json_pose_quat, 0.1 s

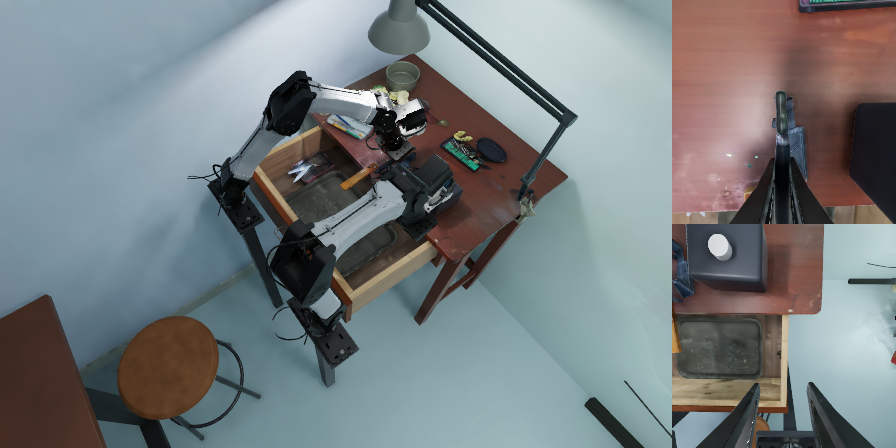R 299 -207 170, 32 1 -95, 0 -100 -1, 50. L 484 50 43, 34 -2 -94, -1 -100 2, 15. Camera -129 -483 1002, 29 41 -87, 81 -58 -1
{"right": {"position": [0.299, -0.207, 0.170], "rotation": [0.006, -0.986, -0.001, -0.165], "gripper": 0.050}, "left": {"position": [0.484, 0.050, 0.043], "rotation": [0.010, 0.985, -0.002, 0.170], "gripper": 0.015}}

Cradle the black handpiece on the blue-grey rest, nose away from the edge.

{"right": {"rotation": [0.006, -0.986, 0.000, -0.164], "gripper": 0.051}, "left": {"position": [0.484, 0.050, 0.025], "rotation": [0.005, 0.987, -0.003, 0.159], "gripper": 0.009}}
